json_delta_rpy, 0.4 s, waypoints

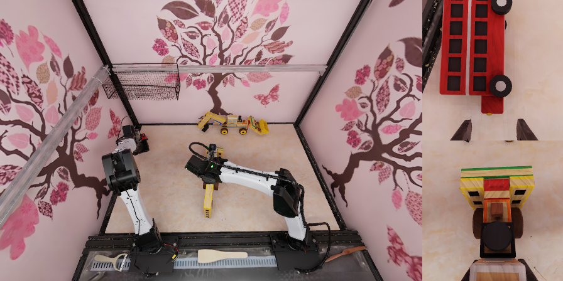R 317 47 157, 70 -10 -70, -14 -99 1, 31. L 503 462 51, 50 6 -86, 29 -95 11, 39. Camera -123 63 887, 63 -1 -77, -2 -100 0

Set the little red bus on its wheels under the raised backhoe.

{"right": {"position": {"x": -0.1, "y": 1.8, "z": 0.9}, "rotation": {"roll": 0.4, "pitch": -0.5, "yaw": 0.6}, "grip": 0.64}, "left": {"position": {"x": 5.8, "y": 2.6, "z": -5.2}, "rotation": {"roll": 0.0, "pitch": -1.1, "yaw": -0.1}}}
